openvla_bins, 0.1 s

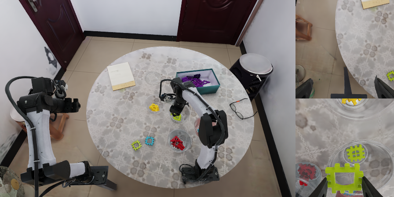R 172 81 970, -4 54 84, 50 -72 49, 50. L -387 40 777, 2 10 99, 100 -6 -1, 92. Camera 980, -2 -56 -83

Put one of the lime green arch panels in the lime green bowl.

132 131 137 128 128 128 106 128 128 128 128 128 128 255
